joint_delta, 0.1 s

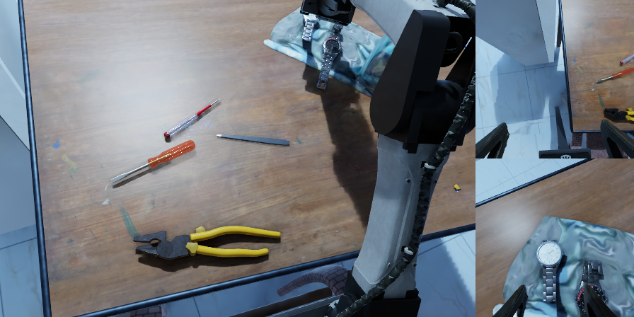R joints -13 137 118 -30 10 11, 599 -398 93, 58 -31 -75, -46 -89 1, 59. L joints 12 77 99 -85 6 11, 273 268 310, 47 -1 -88, -1 -100 0, 93. Camera 65 21 568, 40 -25 -88, -26 -95 15

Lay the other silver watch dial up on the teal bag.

R507473489497508509501 L500500500500500500501
